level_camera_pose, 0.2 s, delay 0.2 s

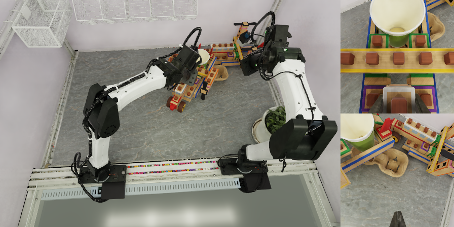R 290 590 542, -17 76 62, 88 -17 45, 0. L 69 650 541, 31 73 61, 89 0 -46, 31. Camera 844, -2 88 47, 100 2 0
R572647386483576562588483545000 L517663385531573561589500454031

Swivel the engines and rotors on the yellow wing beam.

R572647386483577562588484545000 L517663385531573561589500454000
